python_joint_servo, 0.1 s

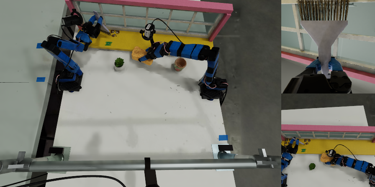R joints 29 24 -1 25 93, 144 -10 61, 30 61 -73, 90 -44 0, 45. L joints -67 -7 65 -66 92, 257 218 155, 91 -40 13, 40 92 0, 19. Camera -279 -3 668, 33 0 -94, 6 -100 2
right.servo_j([0.513, 0.417, -0.020, 0.429, 1.621])
right.gripper.move(0.045)
left.servo_j([-1.169, -0.118, 1.133, -1.147, 1.607])
left.gripper.move(0.019)

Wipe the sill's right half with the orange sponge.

right.servo_j([0.344, 0.295, 0.186, 0.302, 1.617])
right.gripper.move(0.034)
left.gripper.move(0.000)
